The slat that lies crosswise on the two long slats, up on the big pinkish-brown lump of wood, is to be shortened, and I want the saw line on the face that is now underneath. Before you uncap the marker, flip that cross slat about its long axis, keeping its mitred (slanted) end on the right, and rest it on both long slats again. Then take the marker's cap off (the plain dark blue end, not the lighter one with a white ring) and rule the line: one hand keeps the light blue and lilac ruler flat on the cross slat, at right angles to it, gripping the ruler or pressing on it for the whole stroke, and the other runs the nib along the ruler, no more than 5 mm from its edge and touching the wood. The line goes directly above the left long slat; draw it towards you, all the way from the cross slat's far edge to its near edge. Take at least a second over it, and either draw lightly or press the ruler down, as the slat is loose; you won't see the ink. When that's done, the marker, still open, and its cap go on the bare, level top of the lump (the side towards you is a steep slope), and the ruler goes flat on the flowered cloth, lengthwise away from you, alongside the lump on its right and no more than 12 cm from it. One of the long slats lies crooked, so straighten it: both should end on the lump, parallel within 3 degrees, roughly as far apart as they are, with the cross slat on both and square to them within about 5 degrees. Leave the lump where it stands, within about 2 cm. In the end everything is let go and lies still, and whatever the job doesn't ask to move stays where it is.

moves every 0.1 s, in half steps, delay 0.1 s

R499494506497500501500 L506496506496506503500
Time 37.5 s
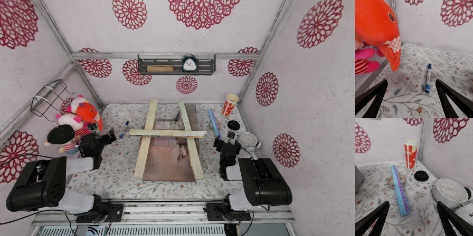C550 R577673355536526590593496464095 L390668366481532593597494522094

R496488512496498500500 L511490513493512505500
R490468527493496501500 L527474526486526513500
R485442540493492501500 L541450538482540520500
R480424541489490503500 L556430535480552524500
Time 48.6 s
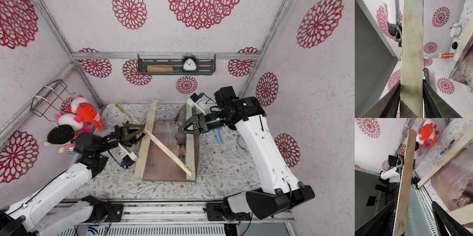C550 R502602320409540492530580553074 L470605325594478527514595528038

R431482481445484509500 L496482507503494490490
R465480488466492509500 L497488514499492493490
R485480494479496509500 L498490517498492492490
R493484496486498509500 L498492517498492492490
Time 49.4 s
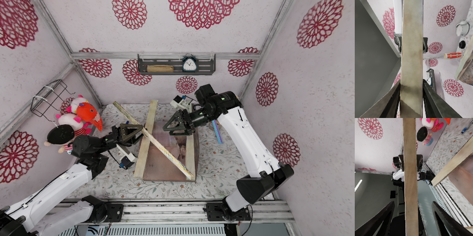C550 R492600318409533475524592532074 L470602324593473525518593533038

R497494501 L499498511
L498496504
hold
hold
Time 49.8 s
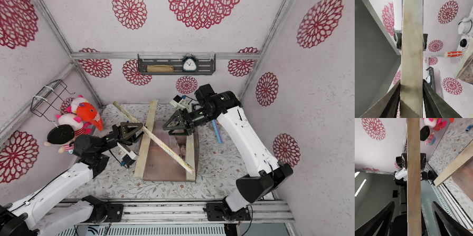C550 R491599318408530474522593530074 L470602325592472528518593532038

hold
hold
R491504500
R481506497
R459514492
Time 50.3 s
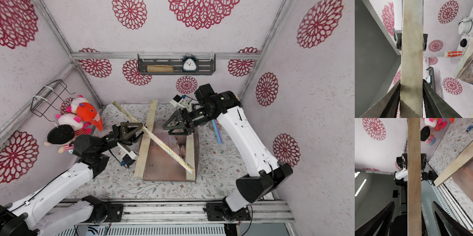C550 R491599318408530474521593530074 L470602325592472528519593532038

R445522484
R442516482505502498500
R445506488512506499500
R462500500512508499500
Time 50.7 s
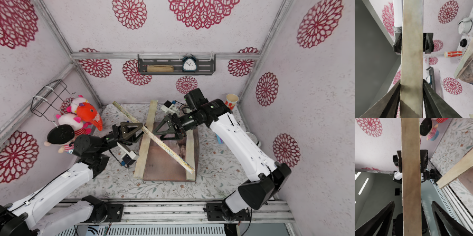C550 R482603314410529469521594527074 L470602325592472528519593532038

R477502506510510499500
R491500509509510500500
R499502506508510498500
R503500504508508498489
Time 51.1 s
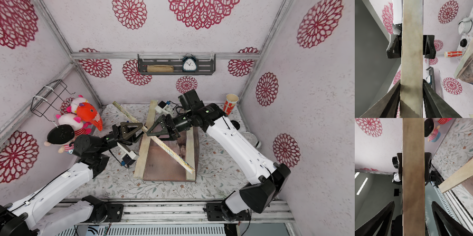C550 R477604314409529470520594528074 L470602325592472528519593532038

R504498500508506498489
R505498498508506498493
R505498498508506498500
R504498497507504499500
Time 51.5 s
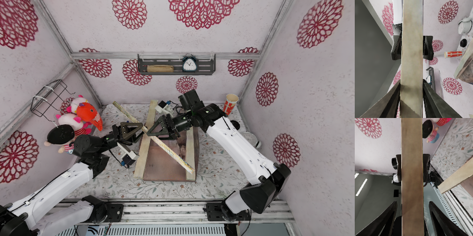C550 R477604315409530472521593529064 L470602325592472528519593532038

hold
R500504500503502499477
R499508502498502499477
R499504502498500499487
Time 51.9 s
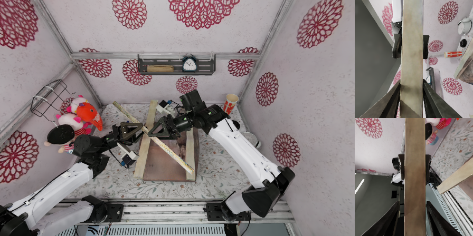C550 R478603314408531474522592531048 L470602325592472527518593532038

hold
R500496500
R500496500
R500496500502500501476
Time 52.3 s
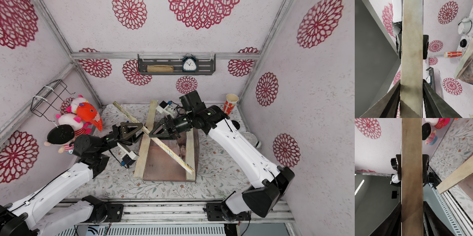C550 R478604314408531474523592531041 L470602325592472527518593532038

R500496500502500501476
R500498500500500500480
R500498500500500500480
R500498500500500500480
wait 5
L500500500500498500514
